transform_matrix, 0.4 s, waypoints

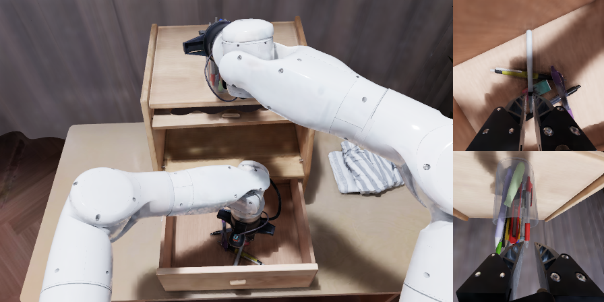R 651 40 511, 86 24 -46, -25 97 5, 18. L 399 -28 48, -4 2 -100, 34 94 0, 7. Camera 9 -3 983, 58 2 -81, 0 -100 -3
right matrix: -0.455 -0.246 0.856 0.651 -0.070 0.968 0.241 0.040 -0.888 0.049 -0.458 0.511; gripper: 0.018
left matrix: -0.938 0.344 -0.039 0.399 0.344 0.939 0.016 -0.028 0.042 0.001 -0.999 0.048; gripper: 0.007

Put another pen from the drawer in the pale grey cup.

right matrix: -0.529 -0.233 0.816 0.604 -0.080 0.971 0.225 0.017 -0.845 0.054 -0.533 0.531
left matrix: -0.940 0.341 -0.022 0.413 0.341 0.940 0.007 -0.020 0.023 -0.001 -1.000 0.123; gripper: 0.000
